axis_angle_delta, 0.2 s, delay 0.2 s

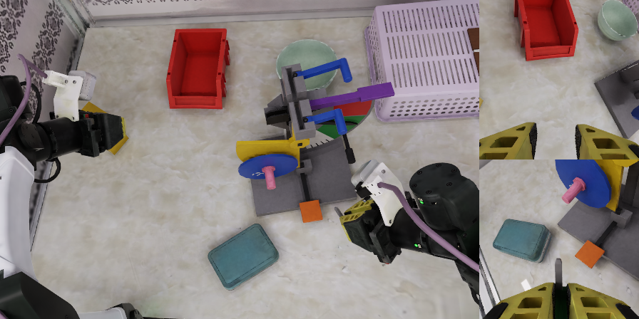R 196 -57 177, 30 73 -62, 78 -56 -28, 8. L 349 340 209, 59 -44 -68, -29 -90 33, 27. Camera -2 15 853, 40 14 -91, 6 -99 -13

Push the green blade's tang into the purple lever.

right position: 2.8 0.4 3.6; rotation: 0.63 0.08 -0.77 25.2; gripper: 0.0
left position: -2.1 -5.8 2.5; rotation: -0.94 -0.03 0.35 22.9; gripper: 2.7
